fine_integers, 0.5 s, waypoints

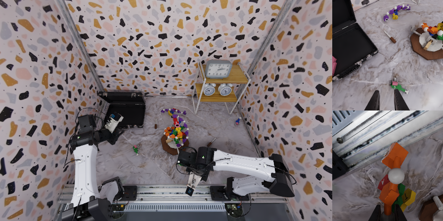R 70 -110 117, 3 -7 -100, 48 88 -5, 15. L 256 288 239, 62 -45 -65, -60 -80 -1, 20. Camera -129 62 879, 64 -2 -77, 0 -100 2
7043,-11001,11700,7569,29970,-974,1539,25552,28841,23917,25035,-8322,11674,2022

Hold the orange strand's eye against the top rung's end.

7208,-9354,12241,9080,30005,408,0,25552,28840,23919,25026,-8322,11676,2066
